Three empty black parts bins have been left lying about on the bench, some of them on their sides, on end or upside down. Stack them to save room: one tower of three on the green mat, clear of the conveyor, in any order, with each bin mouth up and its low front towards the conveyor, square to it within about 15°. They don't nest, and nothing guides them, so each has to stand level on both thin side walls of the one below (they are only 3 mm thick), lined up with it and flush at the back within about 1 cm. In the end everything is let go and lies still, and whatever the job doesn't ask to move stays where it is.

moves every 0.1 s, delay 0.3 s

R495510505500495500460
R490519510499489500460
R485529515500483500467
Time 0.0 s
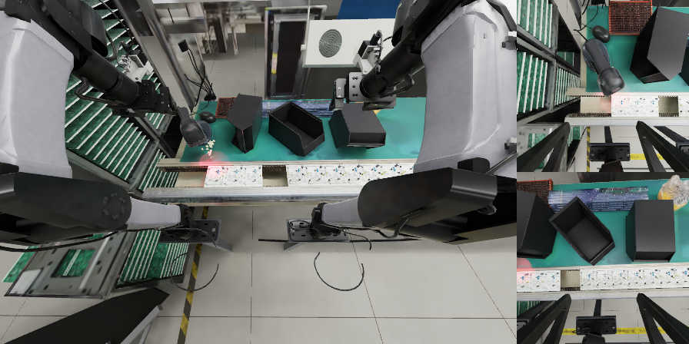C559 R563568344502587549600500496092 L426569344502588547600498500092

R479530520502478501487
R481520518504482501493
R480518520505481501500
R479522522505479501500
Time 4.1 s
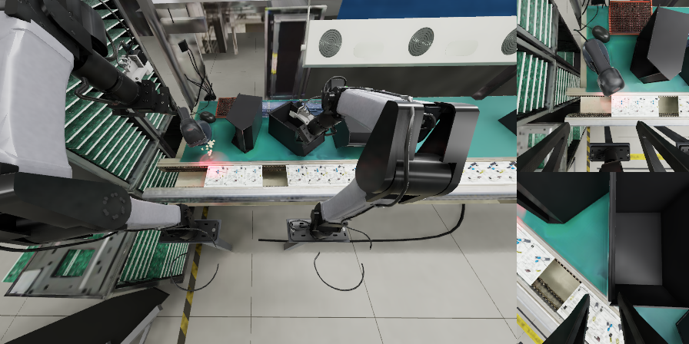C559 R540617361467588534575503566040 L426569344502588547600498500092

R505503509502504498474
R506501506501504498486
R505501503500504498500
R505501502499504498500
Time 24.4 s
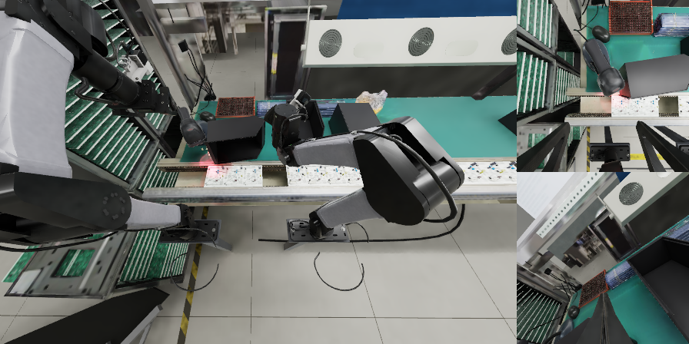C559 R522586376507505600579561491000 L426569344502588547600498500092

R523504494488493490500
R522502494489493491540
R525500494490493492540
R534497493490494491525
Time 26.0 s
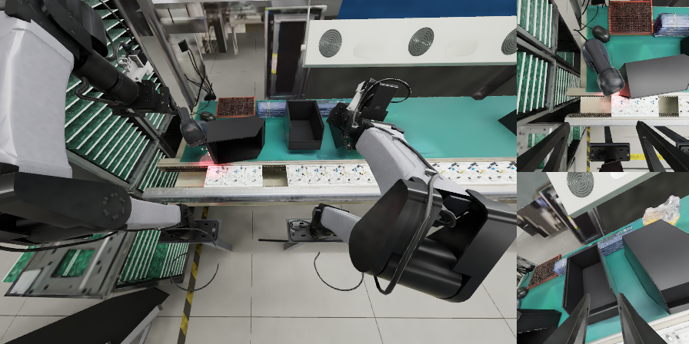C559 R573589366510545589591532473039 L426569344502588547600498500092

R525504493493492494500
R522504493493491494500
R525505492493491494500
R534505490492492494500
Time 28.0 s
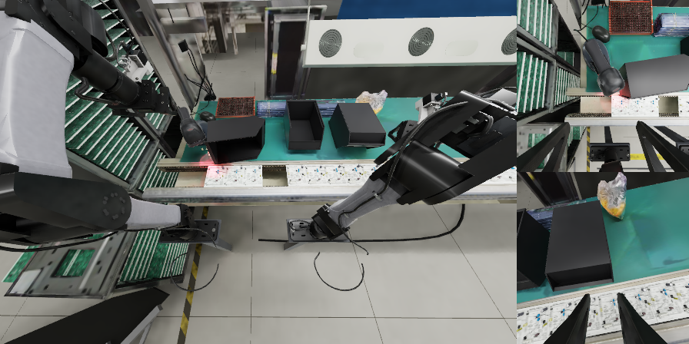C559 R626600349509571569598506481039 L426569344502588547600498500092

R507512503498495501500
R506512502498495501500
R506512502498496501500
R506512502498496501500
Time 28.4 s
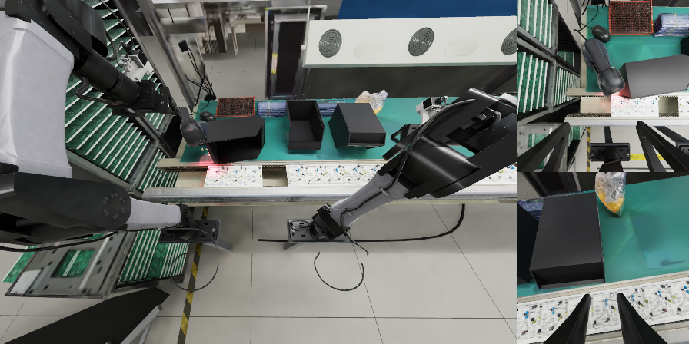C559 R630603349508573568599503485039 L426569344502588547600498500092

R506512501498496501500
R504511501498497502500
R502510501499498502500
R500508501499498502500
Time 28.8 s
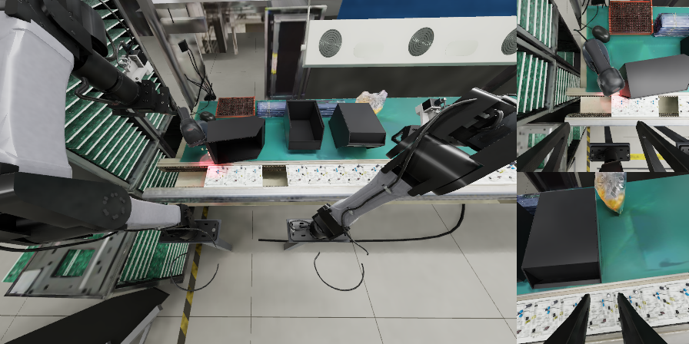C559 R632605349507574567599502487039 L426569344502588547600498500092

R500507501
R500507501
R500507501
R500507501
R499504501
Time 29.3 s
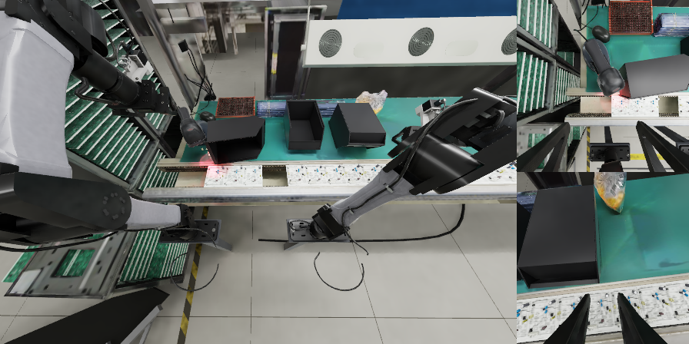C559 R633606349506575566599502488039 L426569344502588547600498500092

hold
hold
hold
hold
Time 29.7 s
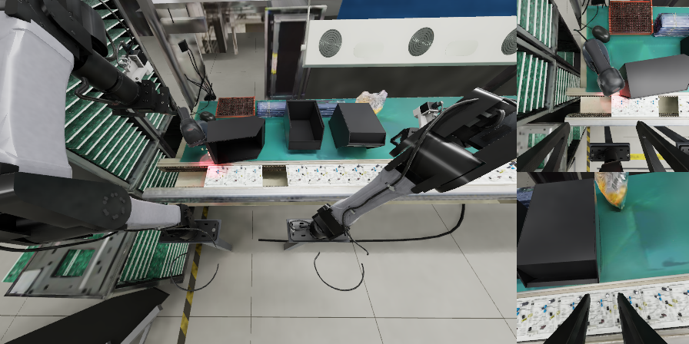C559 R633608349505576565599503489039 L426569344502588547600498500092

hold
hold
R499503506499499500490
R497505512497498499490
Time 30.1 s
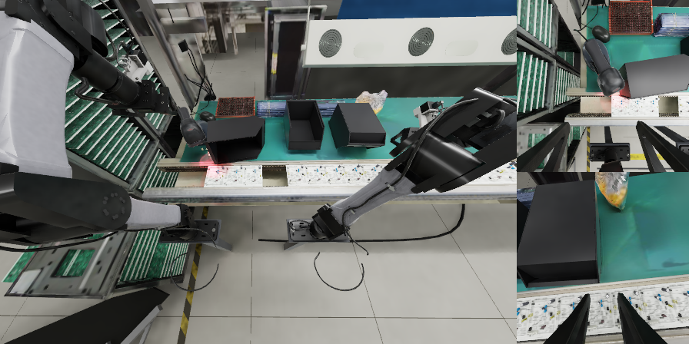C559 R633608349504575566599503489039 L426569344502588547600498500092

R496508518496497498495
R494511521494496498500
R494511519493497497500
R497510515493498497500
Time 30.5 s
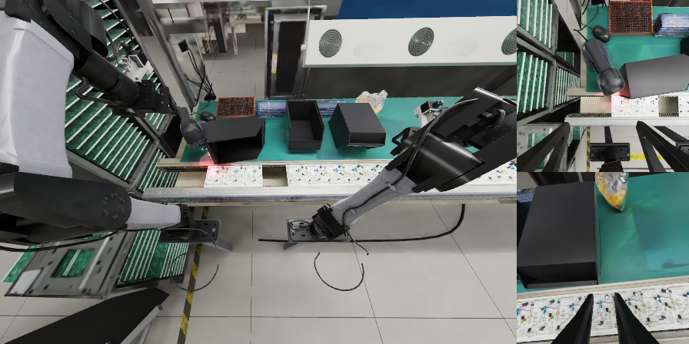C559 R633608351504575566599503490030 L426569344502588547600498500092

R499513509494500498500
R501515506495501498500
R501515503496501498500
R502514503497501498500
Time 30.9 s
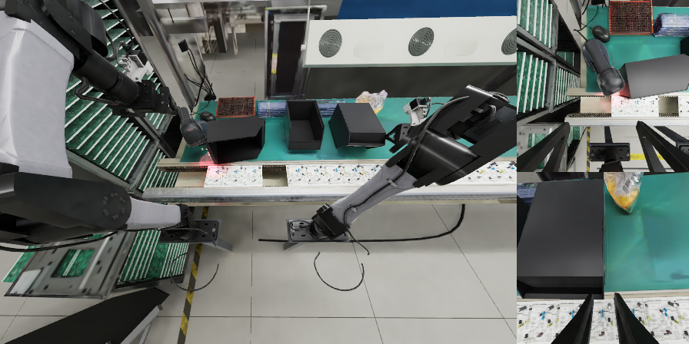C559 R631610357501577564600502496030 L426569344502588547600498500092

R502515503497501498500
R502517504497501497500
R501516504497501497500
R500517503498501497500
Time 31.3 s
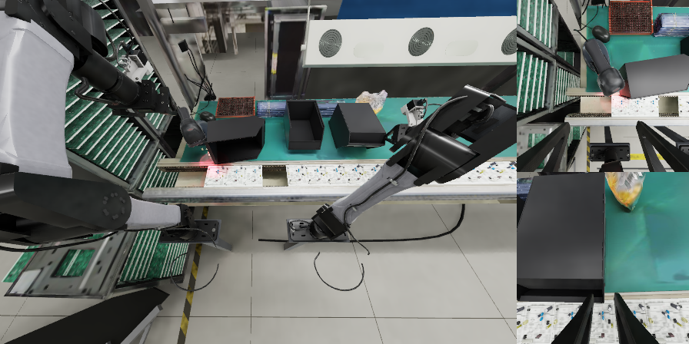C559 R631612357500578562600503496030 L426569344502588547600498500092

R500519502498501498500
R500517502497501498500
R500514502498501498500
R501511502498501498500
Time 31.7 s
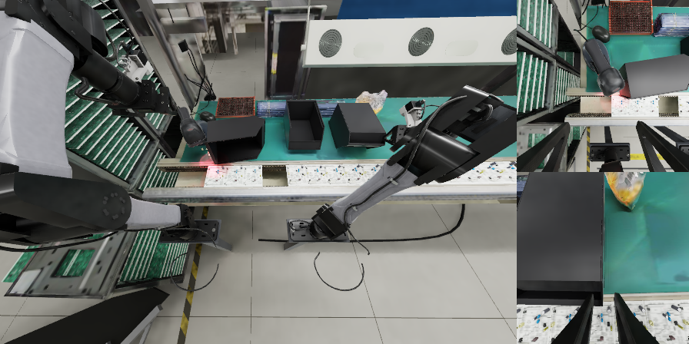C559 R631614358501578562600502496030 L426569344502588547600498500092

R500511502498501498500
R500511501497501498500
R500511502498501498500
R499509501498501499500
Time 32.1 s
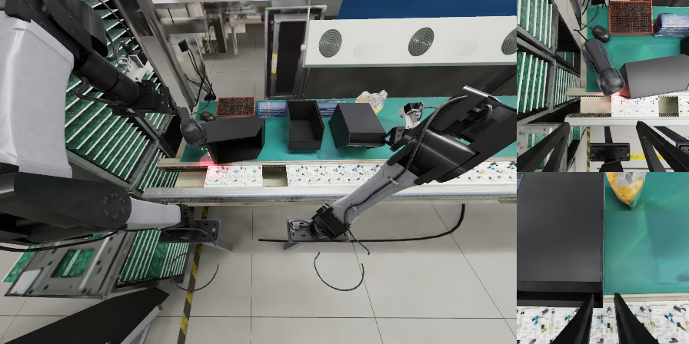C559 R632615358501578562600502496030 L426569344502588547600498500092

R500507501
R501503500
hold
hold
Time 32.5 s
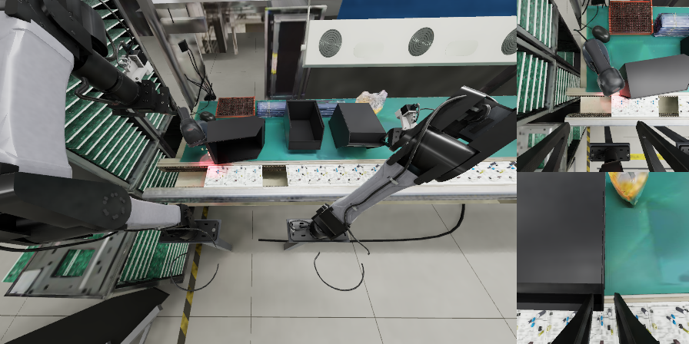C559 R631617358502579561600501496030 L426569344502588547600498500092

hold
hold
hold
R498501500500500500494
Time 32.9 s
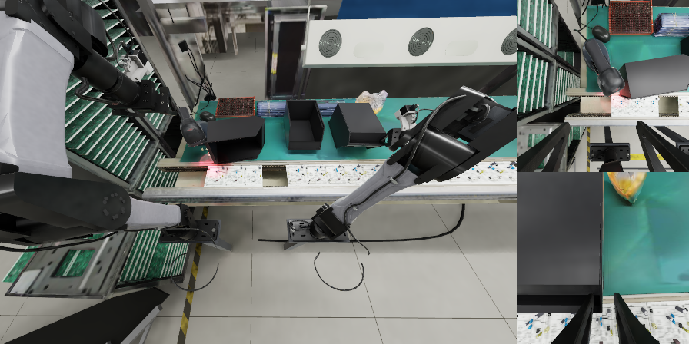C559 R632618358503579561600500495030 L426569344502588547600498500092

R497503501500500500494
R497503501500500500490
R499500502500500499493
R500498502501500499490
R500498502501500499493
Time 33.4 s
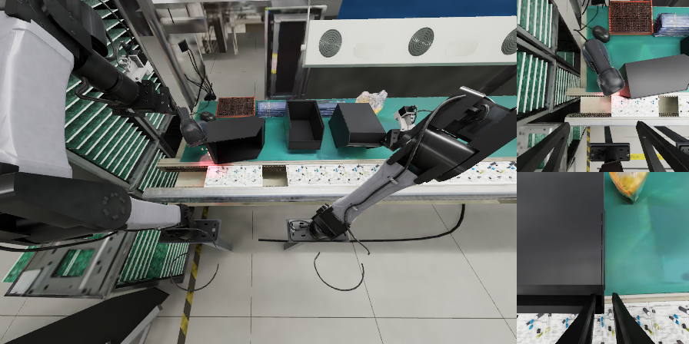C559 R631619358502580560600501495023 L426569344502588547600498500092

R500497502
R501497502
R501497502
R501497502
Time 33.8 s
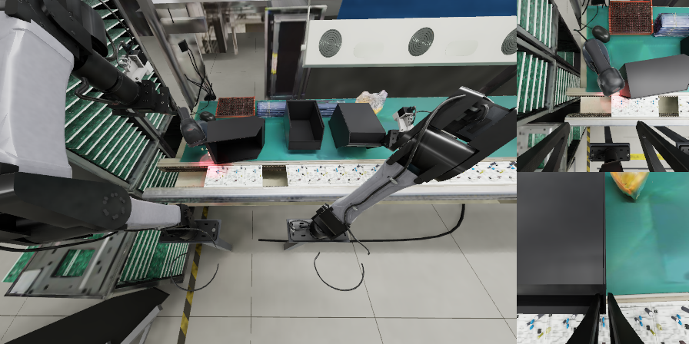C559 R631619358502580560600502495012 L426569344502588547600498500092

R501497502501500498488
R501497502501500498488
R500497501
R500497501
R500497501
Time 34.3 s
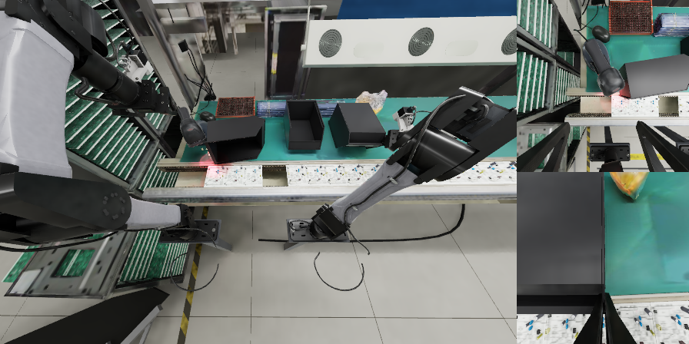C559 R631619358502580560600501494004 L426569344502588547600498500092

R500497501
R500497501
R500497501
R500497501
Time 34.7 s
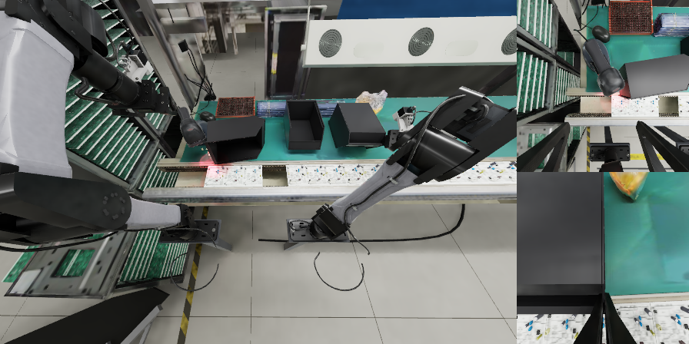C559 R631619358503580560600501494004 L426569344502588547600498500092

R500497501
R500498501
R500498501
R500498500
R500498499
R500498499
R500498499
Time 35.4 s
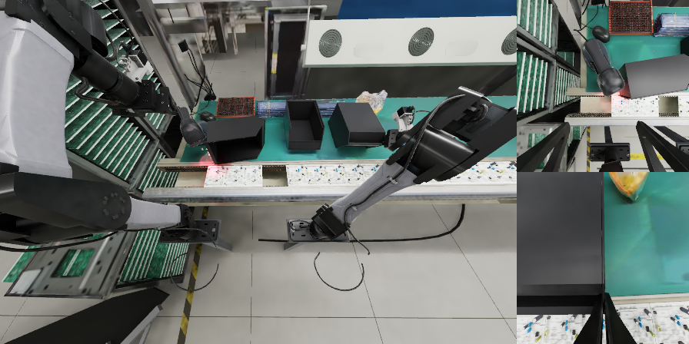C559 R631619358503580560600500494004 L426569344502588547600498500092

R500498499
R500498499
R502494498500500499497
R504491497499500497497
R508484496499500493497
R512477495498501488497
R516469495498501483497
R520463494498502479497
R521462495499503478497
R522462496500503478497
R521464498501503478497
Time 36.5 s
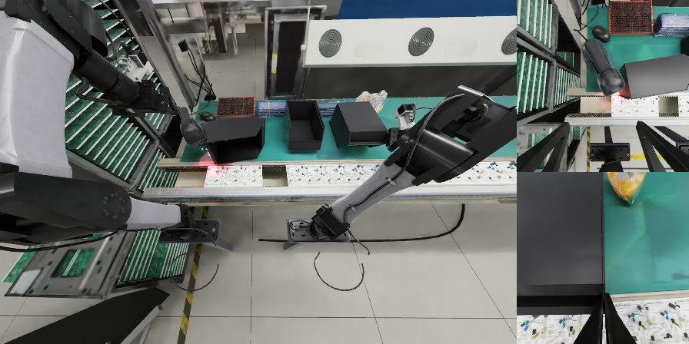C559 R632616358509580559600493495004 L426569344502588547600498500092

R519467499502503478497
R514471501502502481497
R512474501503502483497
R511477501503502486497
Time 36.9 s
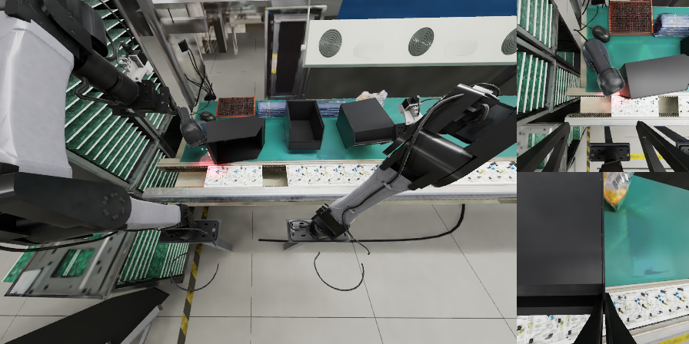C559 R635609356523579556597475495004 L426569344502588547600498500092

R510480501503502488497
R511482501503502490497
R511483501503502492497
R512484501503503493497
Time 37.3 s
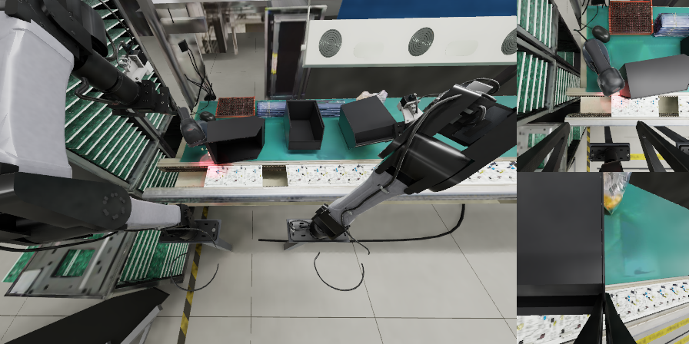C559 R635606356531577556594465496004 L426569344502588547600498500092

R511484501503503493497
R511484501503503493497
R510485501503503494497
R507488502503502496497
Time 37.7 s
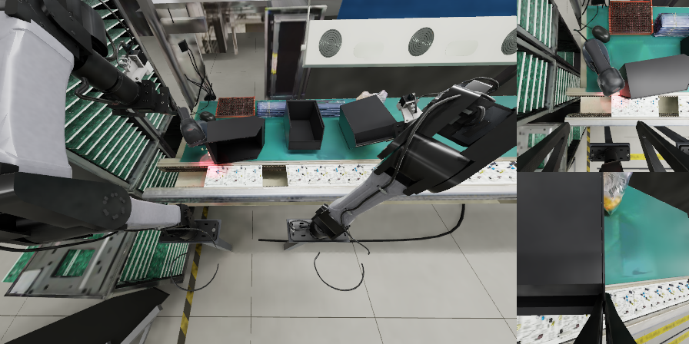C559 R635605356532576556593463496004 L426569344502588547600498500092

R504490503503500498497
R502493503503500499497
R501494502
R501494502
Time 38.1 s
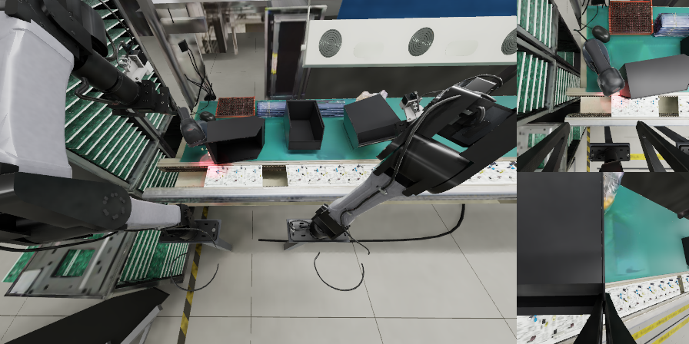C559 R637603356538574555591458494004 L426569344502588547600498500092

R500495502
R500497502
R500497502
R500497502
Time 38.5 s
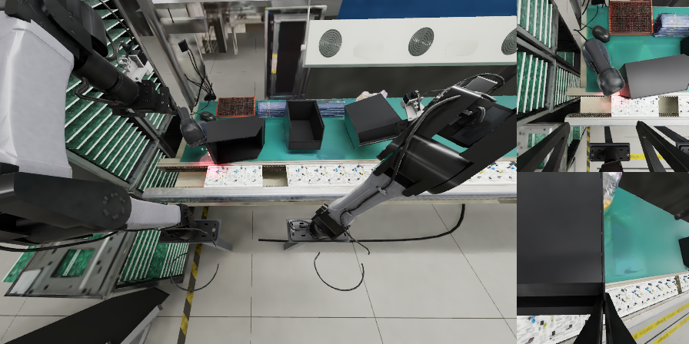C559 R638602356538573556590457494004 L426569344502588547600498500092

R499498502
R499498502
R499498502
R499498502
R500498501
hold
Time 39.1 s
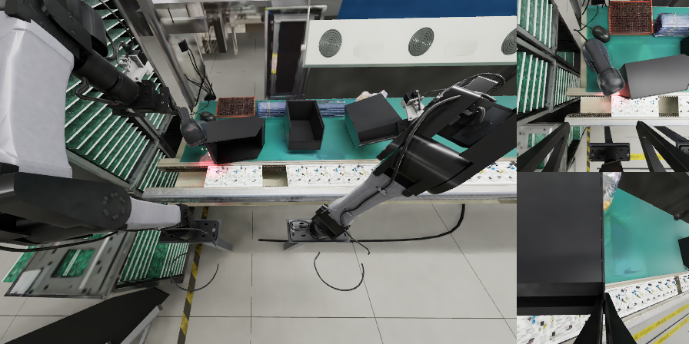C559 R638602356538573557590458493004 L426569344502588547600498500092

hold
hold
hold
hold
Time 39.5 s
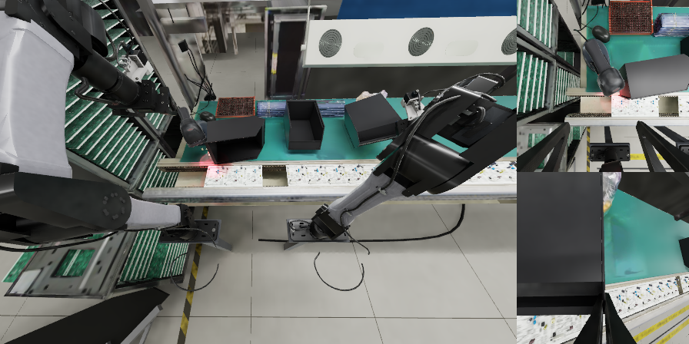C559 R637602356538573557591458493004 L426569344502588547600498500092

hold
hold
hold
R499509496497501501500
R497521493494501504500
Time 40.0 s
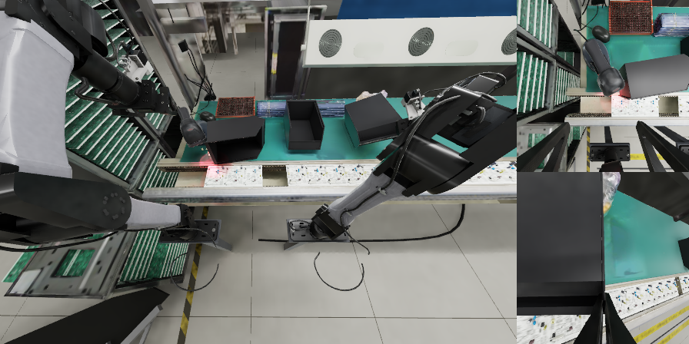C559 R638600357538571559590458493002 L426569344502588547600498500092

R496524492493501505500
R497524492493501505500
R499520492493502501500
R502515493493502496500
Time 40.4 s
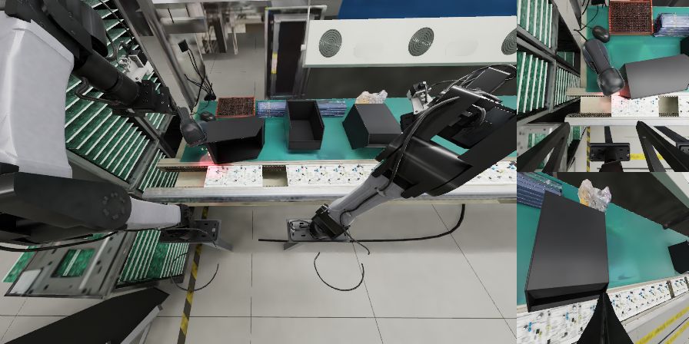C559 R639595359540567562589455491000 L426569344502588547600498500092

R505508493493503490500
R509497495495503484500
R508486499497503478500
R506475501499503474500
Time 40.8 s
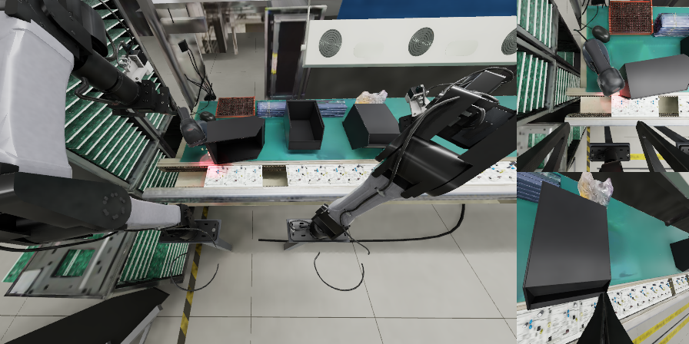C559 R639598357541569559589455492000 L426569344502588547600498500092

R504469502500503471500
R504467501500503470500
R502471501500504470500
R501473501500504470500
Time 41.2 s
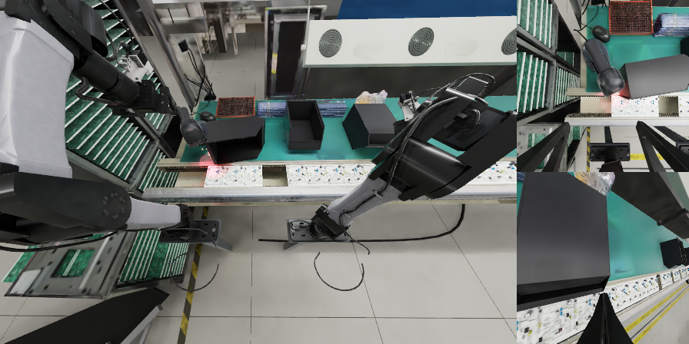C559 R638600356551566555582443493000 L426569344502588547600498500092

R498475502500504470500
R496475501500505470500
R493475501501505471500
R492476501502505472500
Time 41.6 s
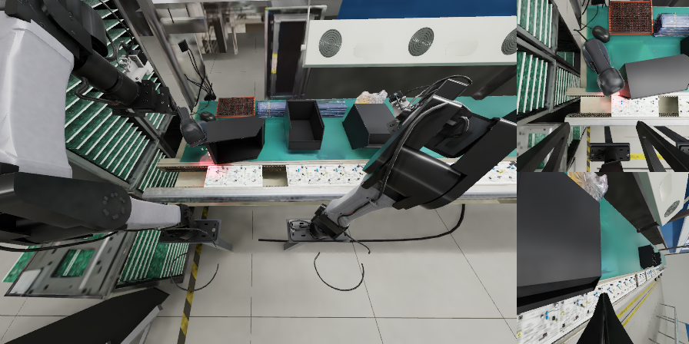C559 R636597357565554554566425494000 L426569344502588547600498500092

R491477500502505473500
R490478500503505474500
R488479499503504475500
R488479498504504477500
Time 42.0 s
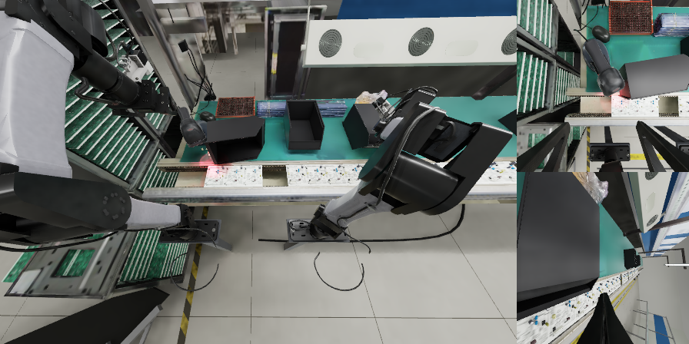C559 R631597358575540552549413497000 L426569344502588547600498500092

R488481498504504478500
R488482498504505479500
R488487499504504481500
R488494499503504483500
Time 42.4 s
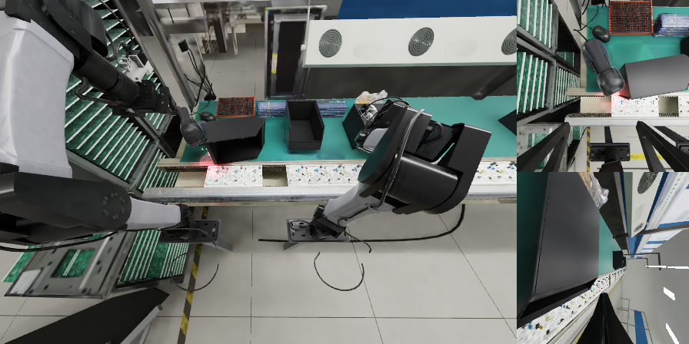C559 R626598359581527552532405499000 L426569344502588547600498500092

R489501499501504485500
R489504498500504487500
R490502498501504488500
R492502497501504489500
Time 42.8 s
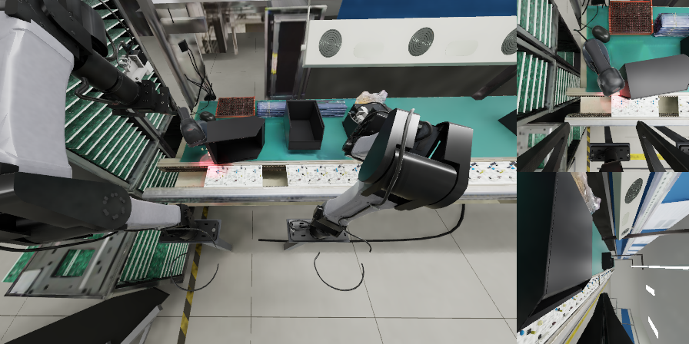C559 R621597360584514553517402498000 L426569344502588547600498500092

R493503497501503490500
R493504497501503492500
R494504497501503493500
R495503497501503494500
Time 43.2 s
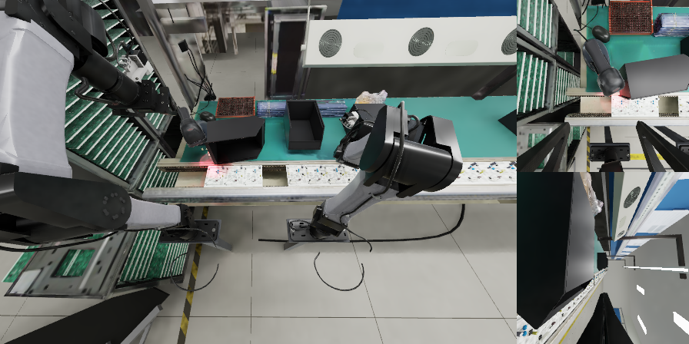C559 R617600360585507553508400500000 L426569344502588547600498500092

R497502496500503495500
R497504496500503496500
R496506497499502497500
R497508497
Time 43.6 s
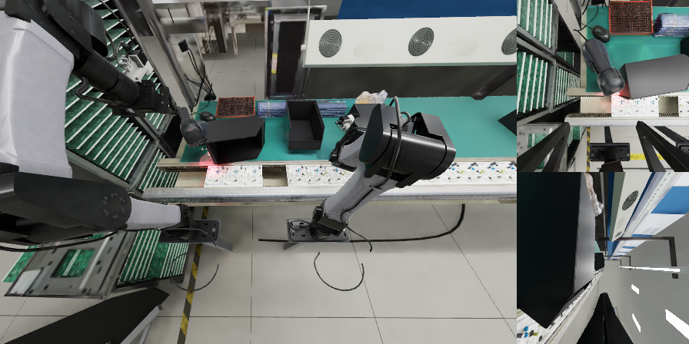C559 R616602361585503553503400500000 L426569344502588547600498500092

R497509497
R498509497
R498509497
R499507496
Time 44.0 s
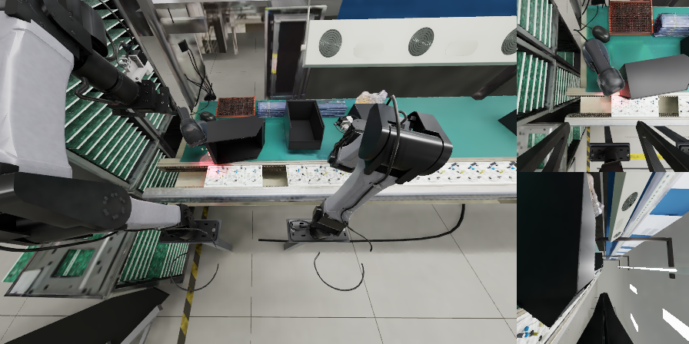C559 R615603361585501553501400501000 L426569344502588547600498500092

R499504496
R499503496
R499504496
R499504496
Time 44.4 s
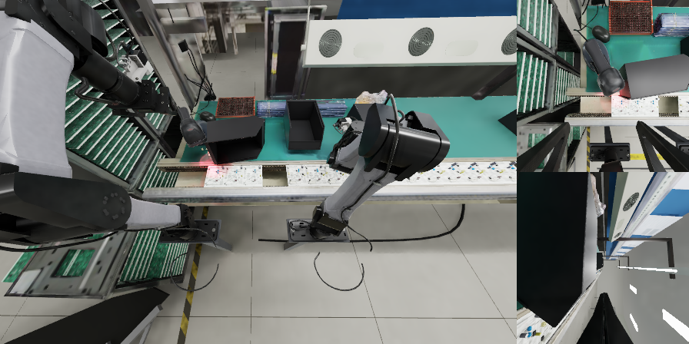C559 R615604361585501553501400501000 L426569344502588547600498500092

R499504497
R499502498
hold
hold
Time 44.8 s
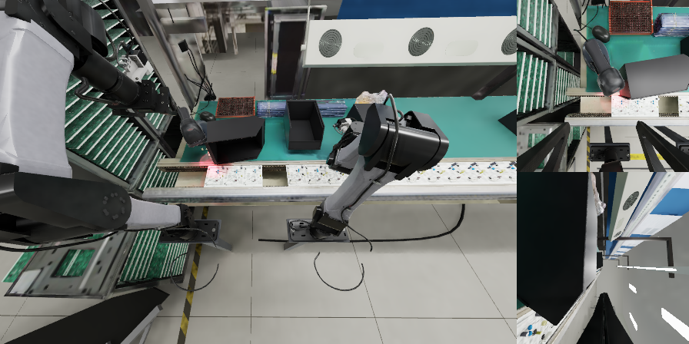C559 R615605360585501552501400501000 L426569344502588547600498500092

hold
hold
hold
R496497495504498505500
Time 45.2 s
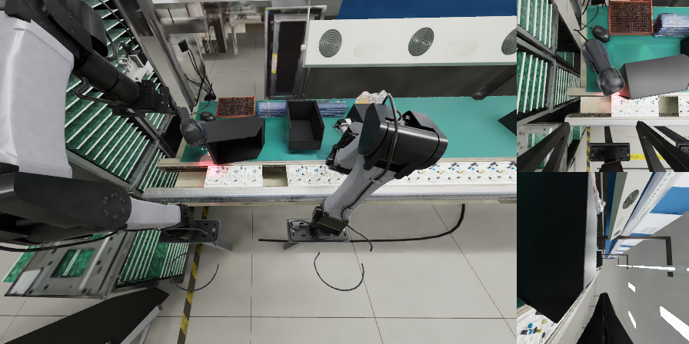C559 R615605360586500551500400501000 L426569344502588547600498500092

R493492489509496509500
R490487484515494513500
R488479484521493516500
R489481486523491518500
R491488487522490520500
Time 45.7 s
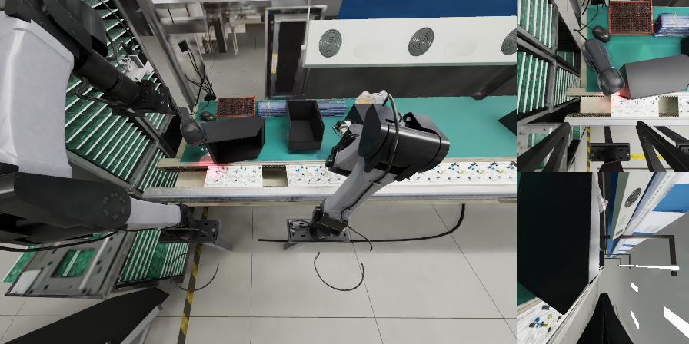C559 R613605357586502551504400499000 L426569344502588547600498500092

R494495487521490521500
R494497488520490522500
R495500491520490522500
R497500493521490523500
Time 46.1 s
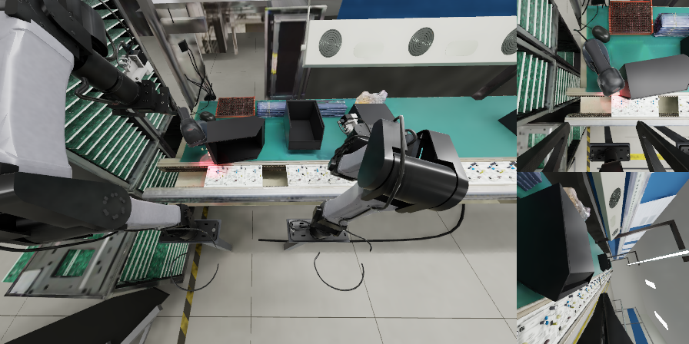C559 R610598352583501556517404476000 L426569344502588547600498500092

R501504495520490524500
R503506496520490524500
R505506497520490525500
R505506499520489525500
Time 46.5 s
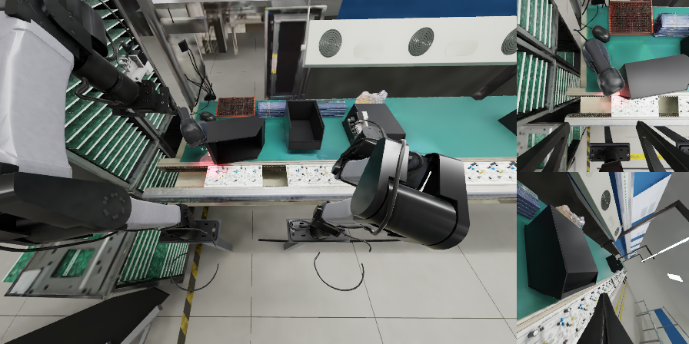C559 R610596347579503561535416459000 L426569344502588547600498500092

R505505499520489525500
R505503500520489525500
R505502501520489526540
R505502502520490526540
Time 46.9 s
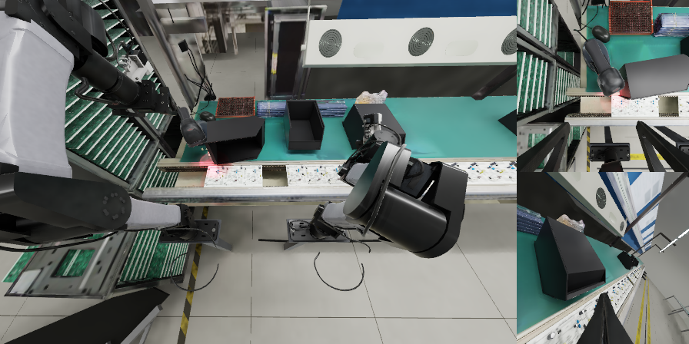C559 R614598345575508566553434447000 L426569344502588547600498500092

R506502504520490526540
R507501505520490526540
R509501505519490527540
R510497505519490526526
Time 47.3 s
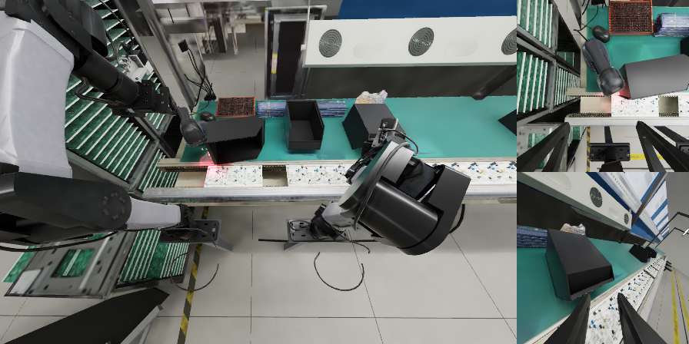C559 R617601343570512571568459440043 L426569344502588547600498500092

R510496505519490526510
R509498505519490526500
R508499503518490527500
R507497503518490527500
